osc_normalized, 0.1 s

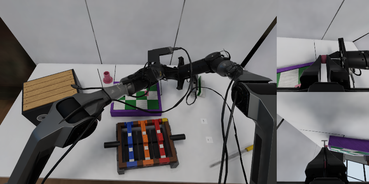R 527 -148 74, 27 71 -65, -96 14 -24, 3. L 518 -118 127, 72 -38 -58, -21 -92 34, 13. Camera 3 -16 637, 61 1 -79, 1 -100 0

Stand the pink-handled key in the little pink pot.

[0.000, 0.000, 0.000, 0.000, 0.000, 0.000, 0.52, 0.000, 0.000, 0.000, 0.004, 0.001, 0.003, 1.00]
